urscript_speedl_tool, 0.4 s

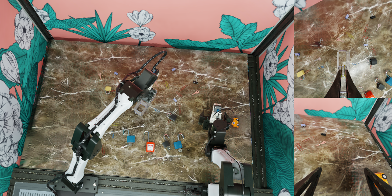R 332 1165 289, 19 52 83, 98 -11 -16, 97. L 7 1095 376, 25 91 32, 84 -4 -55, 9. Camera 1226, 0 95 30, 100 0 0

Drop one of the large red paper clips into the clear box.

speedl(in_tool([0.000, 0.000, 0.000, 0.00, 0.00, 0.00]), a=5) # right
rq_move(0) # right
speedl(in_tool([0.000, 0.000, 0.000, 0.00, 0.00, 0.00]), a=5) # left
rq_move(171) # left
